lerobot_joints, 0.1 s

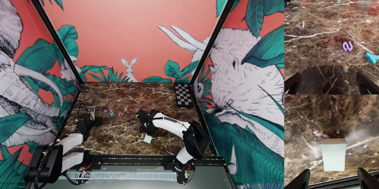R joints 49 89 60 -61 0 68, 170 -108 70, -1 0 -100, -33 -95 0, 78. L joints -1 66 13 18 -3 1, 307 306 56, 82 4 -57, 1 -100 -5, 96. Camera -132 -54 874, 64 0 -77, 1 -100 1
{"right_j1.pos": 49.1, "right_j2.pos": 89.1, "right_j3.pos": 60.3, "right_j4.pos": -61.2, "right_j5.pos": 0.3, "right_j6.pos": 68.4, "right_grip.pos": 81, "left_j1.pos": -0.8, "left_j2.pos": 65.7, "left_j3.pos": 13.0, "left_j4.pos": 18.5, "left_j5.pos": -3.2, "left_j6.pos": 0.9, "left_grip.pos": 100}

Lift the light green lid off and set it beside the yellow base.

{"right_j1.pos": 49.8, "right_j2.pos": 90.0, "right_j3.pos": 56.5, "right_j4.pos": -56.3, "right_j5.pos": 0.7, "right_j6.pos": 67.5, "right_grip.pos": 80, "left_j1.pos": -0.8, "left_j2.pos": 65.7, "left_j3.pos": 13.0, "left_j4.pos": 18.5, "left_j5.pos": -3.2, "left_j6.pos": 0.9, "left_grip.pos": 100}
